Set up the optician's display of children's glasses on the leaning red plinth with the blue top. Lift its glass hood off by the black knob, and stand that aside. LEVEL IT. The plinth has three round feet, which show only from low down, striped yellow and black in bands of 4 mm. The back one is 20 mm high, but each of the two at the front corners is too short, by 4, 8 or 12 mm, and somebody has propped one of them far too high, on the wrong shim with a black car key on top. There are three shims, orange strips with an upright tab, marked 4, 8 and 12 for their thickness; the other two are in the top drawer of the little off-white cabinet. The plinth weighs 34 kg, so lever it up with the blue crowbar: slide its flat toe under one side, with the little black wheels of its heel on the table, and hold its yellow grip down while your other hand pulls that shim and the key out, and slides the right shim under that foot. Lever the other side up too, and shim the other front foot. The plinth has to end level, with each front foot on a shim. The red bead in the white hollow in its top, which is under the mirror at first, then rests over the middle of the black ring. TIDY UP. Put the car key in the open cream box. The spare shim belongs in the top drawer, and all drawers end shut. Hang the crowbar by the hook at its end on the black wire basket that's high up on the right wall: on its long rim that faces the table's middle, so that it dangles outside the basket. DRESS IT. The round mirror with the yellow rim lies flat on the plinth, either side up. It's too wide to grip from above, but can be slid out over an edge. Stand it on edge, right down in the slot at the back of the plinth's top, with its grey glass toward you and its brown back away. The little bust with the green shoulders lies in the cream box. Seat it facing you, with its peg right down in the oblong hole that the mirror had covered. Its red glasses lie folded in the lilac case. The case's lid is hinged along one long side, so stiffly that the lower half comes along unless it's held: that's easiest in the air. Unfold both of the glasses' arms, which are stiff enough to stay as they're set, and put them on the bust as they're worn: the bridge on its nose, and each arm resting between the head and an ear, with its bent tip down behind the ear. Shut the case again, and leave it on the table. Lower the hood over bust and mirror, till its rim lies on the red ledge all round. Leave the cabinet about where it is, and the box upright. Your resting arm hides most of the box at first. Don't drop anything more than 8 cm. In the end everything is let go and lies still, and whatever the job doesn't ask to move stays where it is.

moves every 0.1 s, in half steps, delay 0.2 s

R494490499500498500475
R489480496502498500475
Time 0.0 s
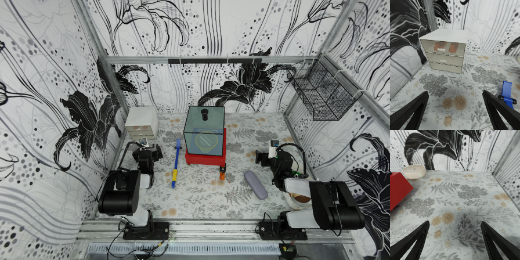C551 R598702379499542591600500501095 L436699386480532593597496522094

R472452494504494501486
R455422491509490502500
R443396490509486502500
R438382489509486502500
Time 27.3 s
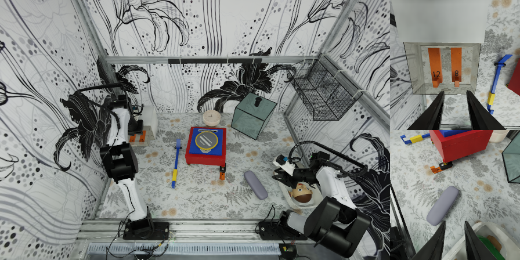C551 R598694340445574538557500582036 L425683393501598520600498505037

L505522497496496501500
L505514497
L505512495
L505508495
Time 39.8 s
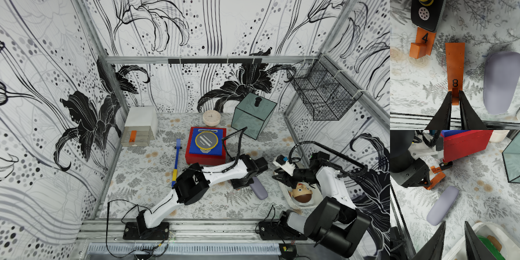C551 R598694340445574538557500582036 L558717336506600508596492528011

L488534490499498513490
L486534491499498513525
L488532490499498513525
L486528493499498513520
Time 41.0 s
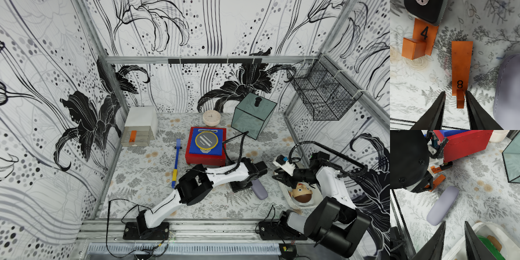C551 R598694340445574538557500582036 L556722334500600507596498529033

L500494500
L500494500
L500494500
L500494500
L502492500
L502492502
L504492501
L504492501
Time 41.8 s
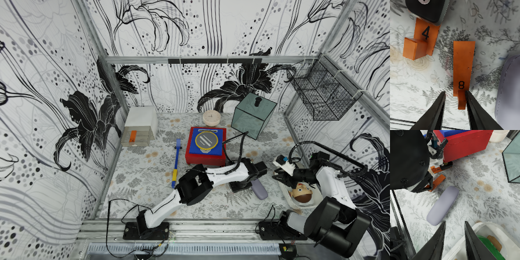C551 R598694340445574538557500582036 L556723334500600507596498529033

L502494502
hold
hold
hold
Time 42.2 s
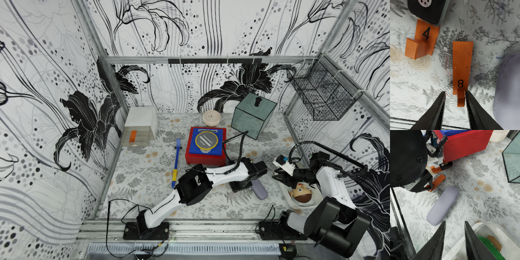C551 R598694340445574538557500582036 L556722334500600507596498529033

hold
L502488500
L502476500
L500442500
L496414501
L467418509504502501517
L433438512507504505517
L410466517508504510509
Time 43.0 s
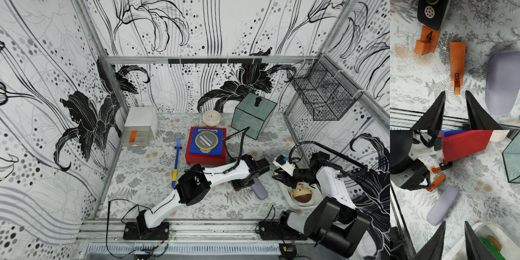C551 R598694340445574538557500582036 L557716335502600508596496529033

L406488530510504510500
L417502540513506505500
L417506540517508504500
L448504534515508501500
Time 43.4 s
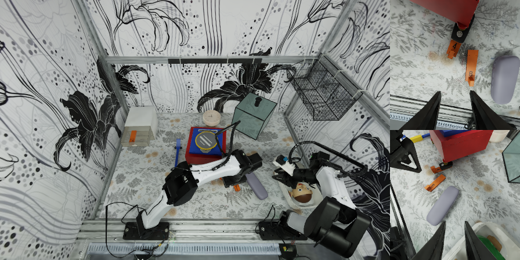C551 R598694340445574538557500582036 L544706336499599512596497528049

L454500534516508499500
L449500538516508499500
L424504537515508503500
L446502534513506501500
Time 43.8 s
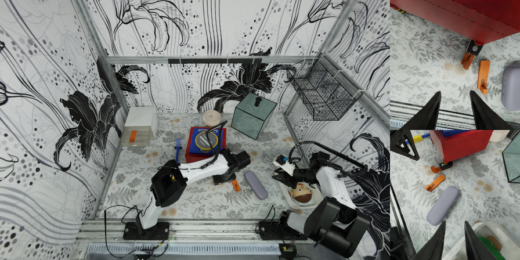C551 R598694340445574538557500582036 L533705339499598517596497526049

L448498536515508501500
L444502534517510503500
L424506535515510505500
L444502533513508503500
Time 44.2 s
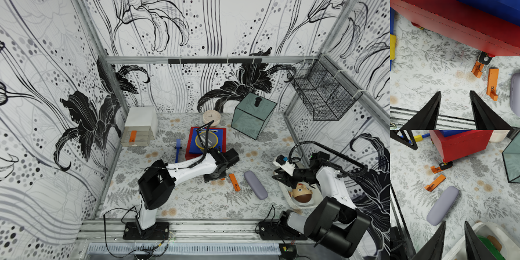C551 R598694340445574538557500582036 L522704343499597523597495524049

L446498536515508503500
L442502535515510503500
L424504535515508505500
L441502531513506505500
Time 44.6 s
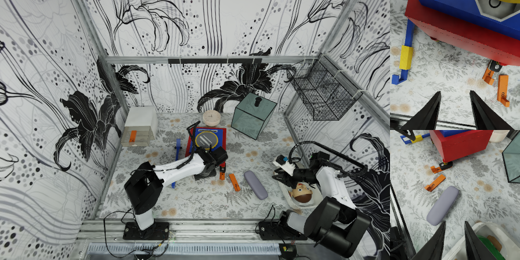C551 R598694340445574538557500582036 L511703346499596528597495522049

L446500534515508503500
L442502535515510505500
L422504537515510505500
L444500533513508505500
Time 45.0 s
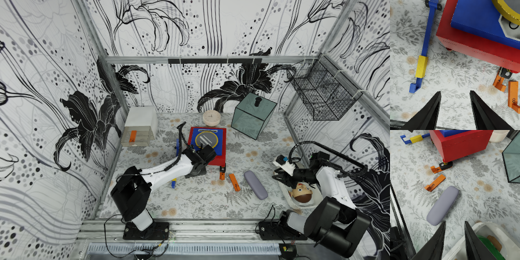C551 R598694340445574538557500582036 L501702349498594533598495521049

L448498534515510505500
L444500534515512505500
L426504536515512505500
L444500533511510506500
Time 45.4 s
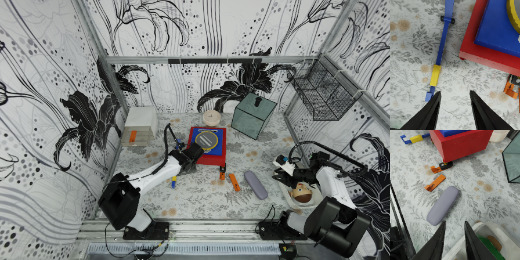C551 R598694340445574538557500582036 L489701353498592539598495519049

L450498533513512505500
L446500536513514503500
L428502536515512503500
L449500531511512502500
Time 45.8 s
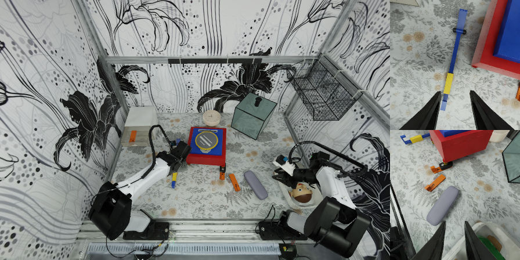C551 R598694340445574538557500582036 L479700356497590544598495517049

L458498534513516501500
L453500537513516501500
L434502537515514501500
L454500532513514501500
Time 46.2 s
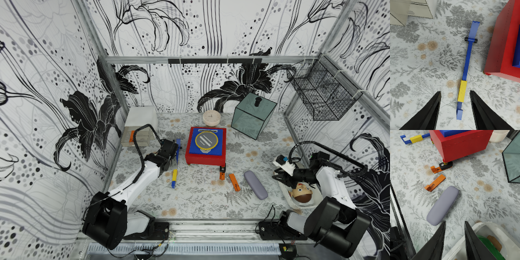C551 R598694340445574538557500582036 L467699359495587549599496516049

L460496535515518501500
L455494538515518501500
L435494542516516501500
L455496536515516501500
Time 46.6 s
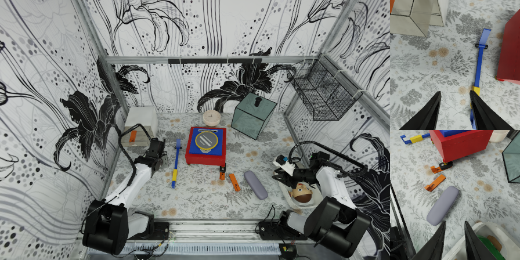C551 R598694340445574538557500582036 L454699362495584553599497515049

L459494537516520501500
L453494541516520501500
L434490545518518500500
L455494538516516501500
